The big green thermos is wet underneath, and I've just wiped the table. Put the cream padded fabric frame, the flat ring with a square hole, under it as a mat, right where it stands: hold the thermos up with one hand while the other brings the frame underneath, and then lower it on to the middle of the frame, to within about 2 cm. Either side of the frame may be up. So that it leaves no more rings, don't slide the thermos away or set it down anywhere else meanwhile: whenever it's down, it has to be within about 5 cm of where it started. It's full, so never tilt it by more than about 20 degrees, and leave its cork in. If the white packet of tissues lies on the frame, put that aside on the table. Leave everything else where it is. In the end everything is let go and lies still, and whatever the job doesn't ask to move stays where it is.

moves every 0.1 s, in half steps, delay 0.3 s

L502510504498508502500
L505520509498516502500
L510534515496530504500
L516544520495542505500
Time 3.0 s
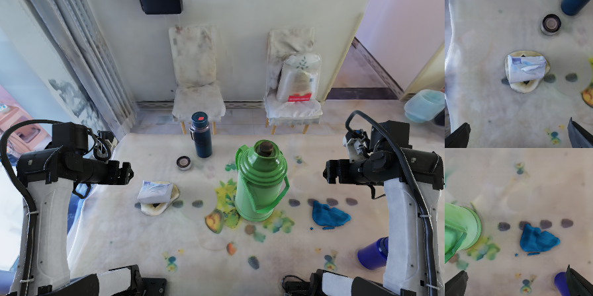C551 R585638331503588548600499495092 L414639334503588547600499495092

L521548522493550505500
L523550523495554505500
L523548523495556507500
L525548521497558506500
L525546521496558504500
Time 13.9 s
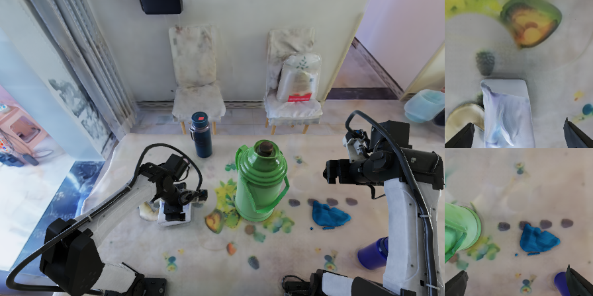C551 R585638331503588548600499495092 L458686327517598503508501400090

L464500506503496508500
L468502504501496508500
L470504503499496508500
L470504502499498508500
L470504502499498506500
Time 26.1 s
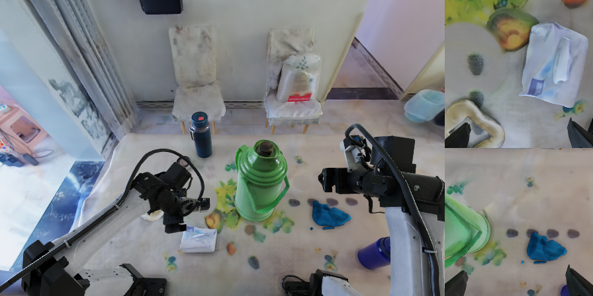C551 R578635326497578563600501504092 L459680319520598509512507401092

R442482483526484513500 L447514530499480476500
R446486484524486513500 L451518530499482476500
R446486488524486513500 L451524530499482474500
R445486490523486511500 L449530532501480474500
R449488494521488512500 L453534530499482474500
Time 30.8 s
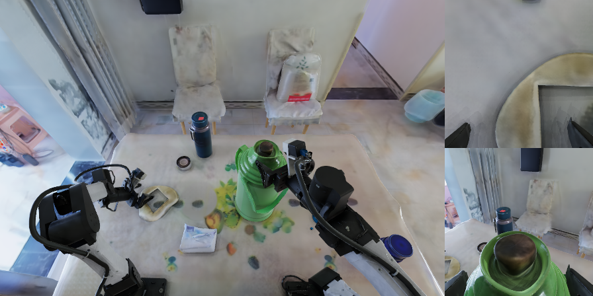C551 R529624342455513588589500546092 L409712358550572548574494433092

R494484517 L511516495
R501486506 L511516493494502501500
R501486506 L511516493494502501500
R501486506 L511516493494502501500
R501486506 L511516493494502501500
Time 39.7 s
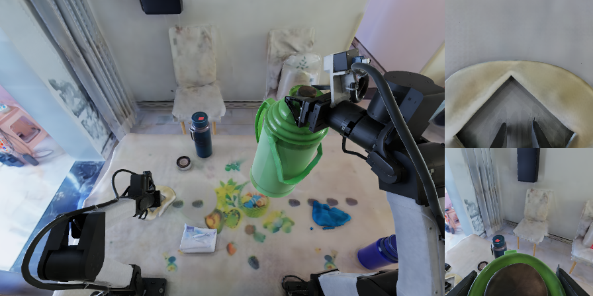C551 R541574346455514588589501546073 L419713350495586551599499511022

L492518487492496503500
L490518487492498503500
L490518487492498503500
L492518487492498503500
L494512487492498503524
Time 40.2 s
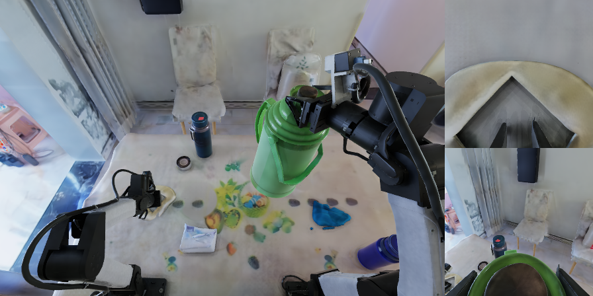C551 R541574345455514588589501546073 L419713350495586551599499512022

L492506487492498503524
L492506485492498503528
L493506489492498503517
L493506489494498503508
L493506491494498501500
L493506491494498501500
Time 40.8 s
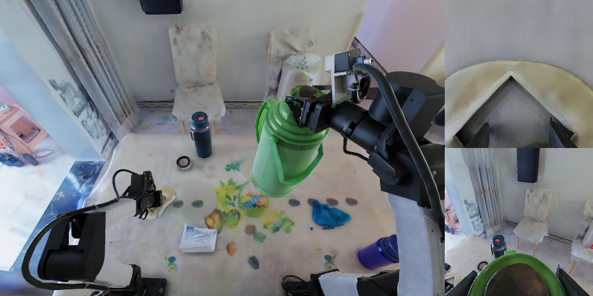C551 R541574345455514588589501545073 L419713350494586551599500512062

L493506491494498501500
L507506491496502500500
L522504495496506500500
L534504496498508500500
L544504497498512500500
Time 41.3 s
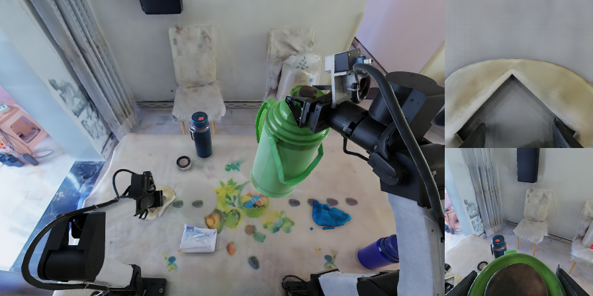C551 R541574345455514588589501545073 L419713350494586550599500512062

L540506497498512498500
L540506497500514496500
L542506499500514496500
L546506497497516494500
L540508495497512494500
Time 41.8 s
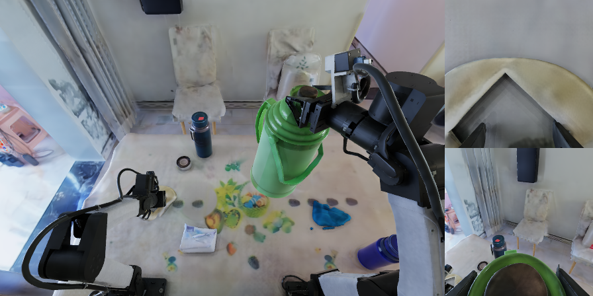C551 R541574345455514588589501545073 L421713350492586550599503511062

L536506498499512494500
L538506500499512494500
L540508497497514494500
L542508497497514494500
L538508498497514494500
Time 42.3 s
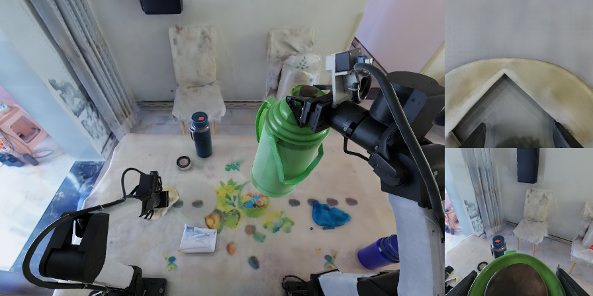C551 R541574345455514588589501545073 L425713350493586551600503508062

L534508498497512494500
L528508497497512494500
L526508497497510494500
L526508497497510494500
L526508497497510494500
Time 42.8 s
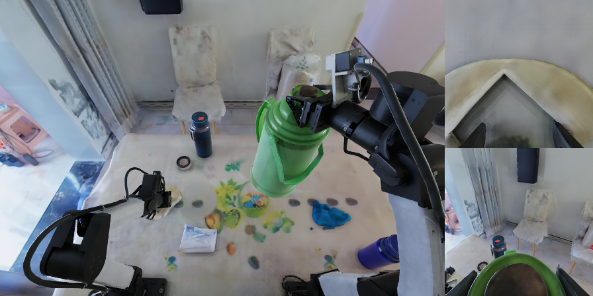C551 R541574345455514588589501545073 L427713350494586551600503506062

L524508497497510494500
L518508496497508494500
L516508496498508496500
L513508494498506496500
L513506494498506496500
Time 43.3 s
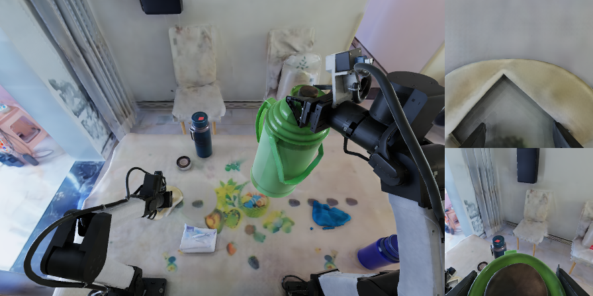C551 R541574345455514588589501545073 L429713350496586551600503504062

L513508494498506496500
L513506494498506496500
L511506495498506496500
L511506495498506496500
L511506495498506496500
L511506495498506496500
L511506495498506496500
L511506495498506496500
L538506496498512496500
R500502502498500498490 L564506497498520496500
L586506498500524496500
R498502504496500496490 L593506499500526498500
R497506510 L568506498498518498500
R497510512494500497490 L566506498500518498500
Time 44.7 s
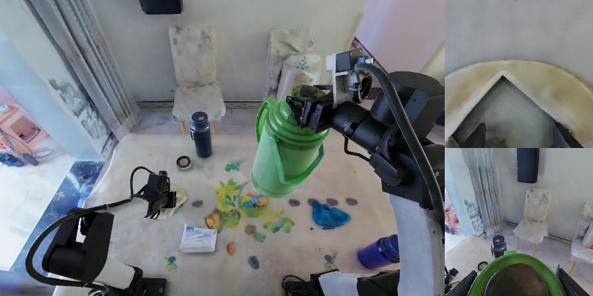C551 R541573344455514588589501545073 L437713350500586552600502496062

R500500500500500500490 L500500500500500500500
R500500500 L500500500500500500500
L486498502
L486500502
L486500500
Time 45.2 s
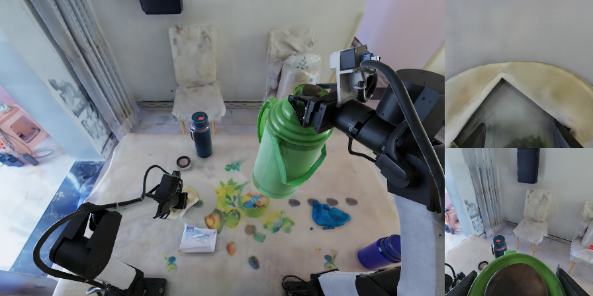C551 R542571343455514588589500546073 L446713350505585552599502487062

L486500500
L486500500
L486500500
L492496499
R500502500498500498490 L498494498
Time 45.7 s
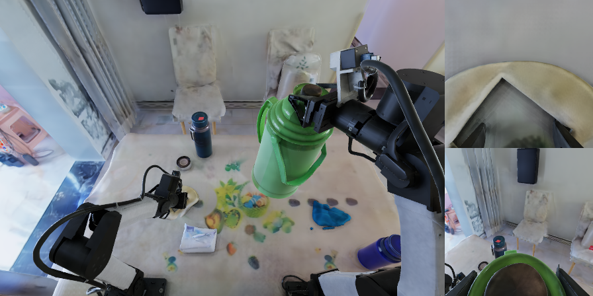C551 R542571343455514588589500546073 L446713350506586552599501487062

L510494499500500502500
R500502500496500498490 L518492500502502502500
L530492502502506502500
R499498506498500496490 L545492503502510500500
R499502506 L557494503502514498500
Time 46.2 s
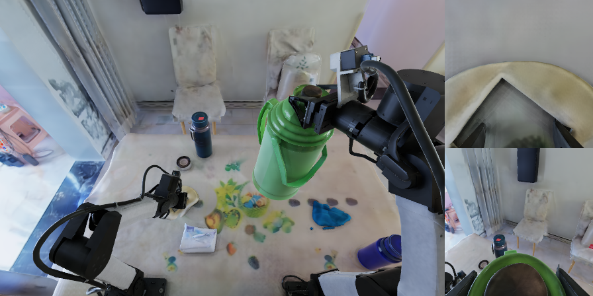C551 R542572342455515588589500546073 L446713350505586552599501487062

R499506506496500496490 L559494505504514498500
R498506504496500496490 L561494505504514498500
R500500500500500500490 L500500500500500500500
R500500500500500500490 L500500500500500500500
L486500500
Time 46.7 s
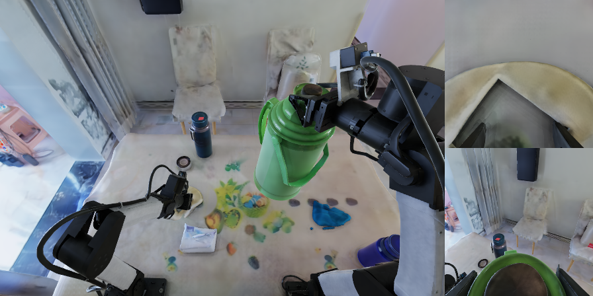C551 R542572343455518588589500545073 L451713350507585552598503482062

R500506498 L486500498
R500506498 L488500497
R500506498 L488500497
R500506498 L488498497
R500506498 L488500497
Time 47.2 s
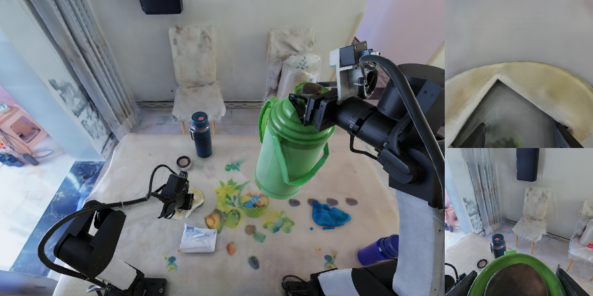C551 R542571343456516588589499545073 L453713350510586551598501480062

R500504498 L488498497
L488500499
L490500499
L492498501
L494500501
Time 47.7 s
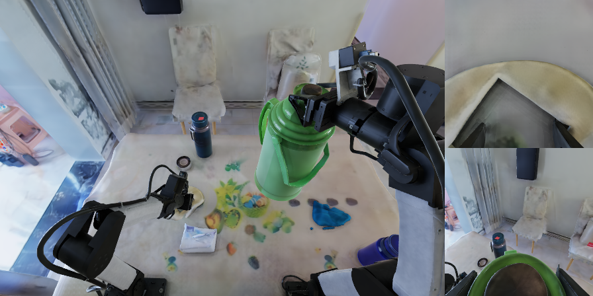C551 R542572343456517588589499545073 L452713349510586551598501480062

L494498503
L494498503
L492498501502492502500
L490500501502488502500
L490500499500484500500
L492502499500480500500
L492500499502478498500
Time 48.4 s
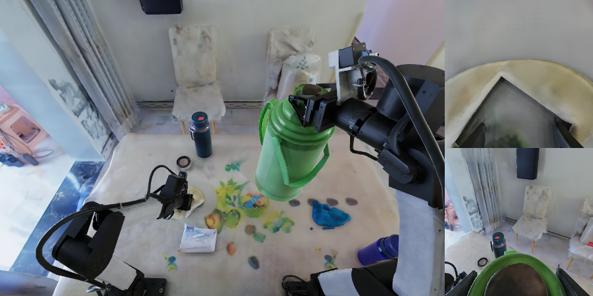C551 R542572343456518588589500545073 L451713349508585551598502481062

L494500499502478498500
L496500496500480498500
L496500496500480498500
L500500498500484498500
L502500500500490500500
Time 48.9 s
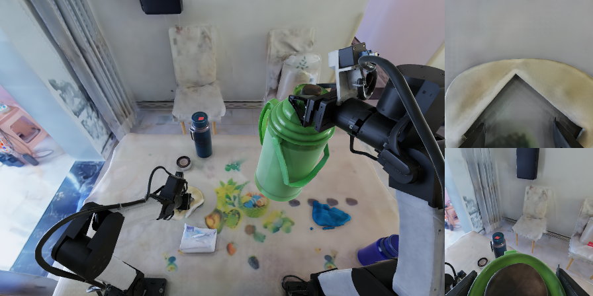C551 R542572343456518588589500545073 L449713349503585552600502492062

L504500500500494500530
L504500500500496500530
L512502499500500496514
L518506496497500492500
L518506496497500492500
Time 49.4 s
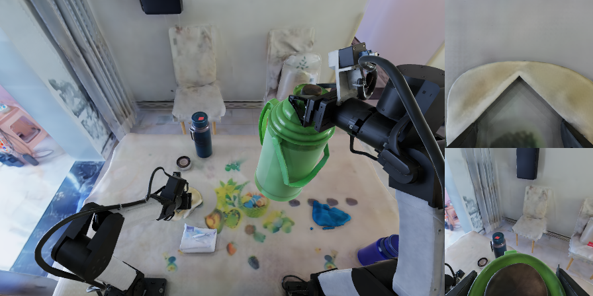C551 R542572343456518588589500545073 L447712349497584554600505498090

L516506496497500492500
L514506496497500492500
L512506497497500494500
L512502497497500494500
L512496497497500494500
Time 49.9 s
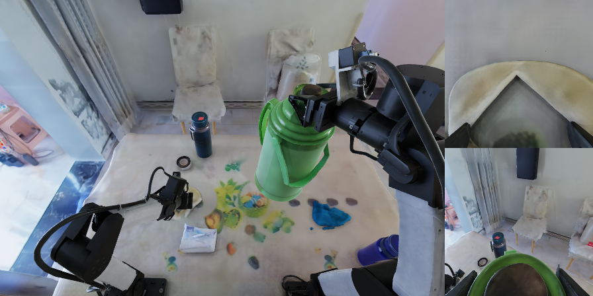C551 R542572343456518588589500545073 L447712349497584554600505499091

L512490499497502494500
L512486499497502494500
L512482501499502494500
L512478501499504494500
L514472502501504494500
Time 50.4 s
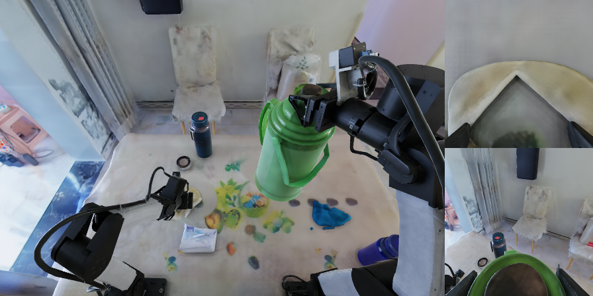C551 R542572343456518588589500545073 L447712349496585553600504500091

L515468506504504496500
L515468510505504495500
L516468514507506495500
L516468516507506495500
L514468516509506495500
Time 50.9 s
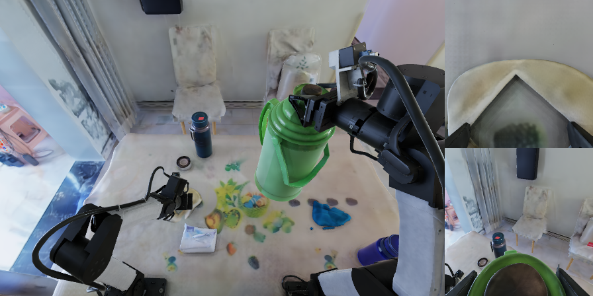C551 R542572343456518588589500545073 L446712347496587550600504501091

L516468516509506495500
L514468516509506495500
L514470516509506495500
L512472519510504497500
L506474519510502499500
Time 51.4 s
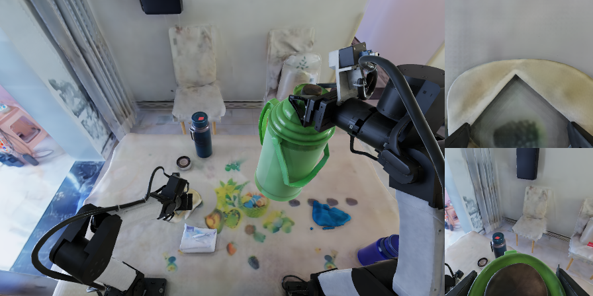C551 R542572343456518588589500545073 L447712346496587549600504501091

L504478520508502499500
L502482516506500499500
L499490510
L497496506
L496500502
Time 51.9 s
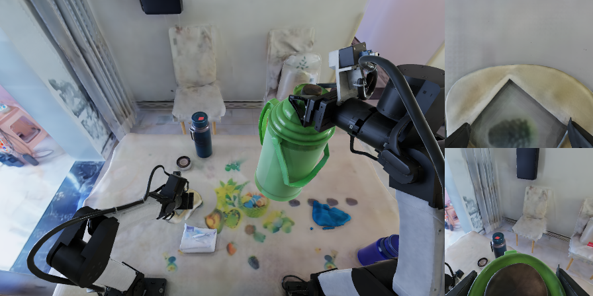C551 R542572343456518588589500545073 L449709348500586551600502498091

hold
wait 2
L496500496502494502460
L493502491502490502460
L488504485502486500480
L485508478500484500500
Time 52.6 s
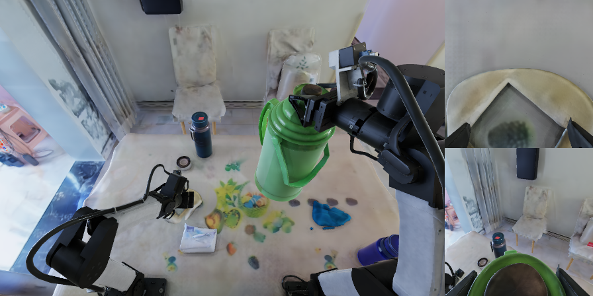C551 R542572343456518588589500545073 L449709348500586551600502498071

L487522475498488500500
L487536475496492502500
L489542475494494503500
L489544475491496505500
L495544476489498505511
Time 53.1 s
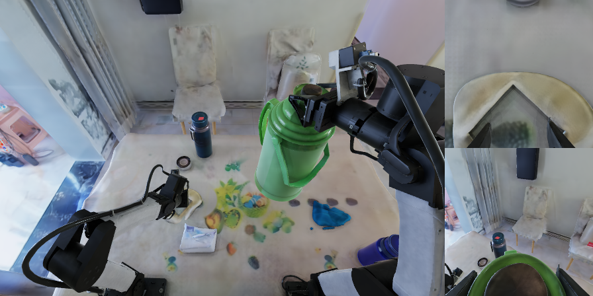C551 R542572343456518588589500545073 L448707349498583555600500504051

L503542477489502505511
L512538479491504505506
L514532482493504505500
L516530486493504505500
L515528490493504505500
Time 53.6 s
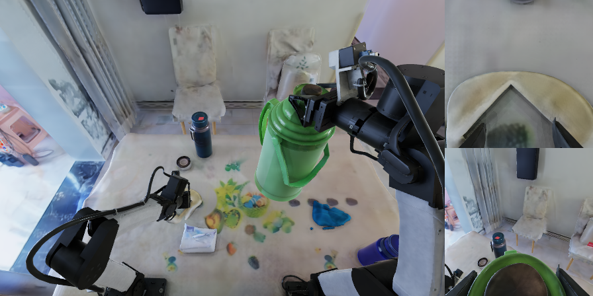C551 R542572343456518588589500545073 L450709348498583555600500503062

L517522494494504503500
L520518500496504502500
L522516499496504502500
L522518499496504502500
L522518499496506502500
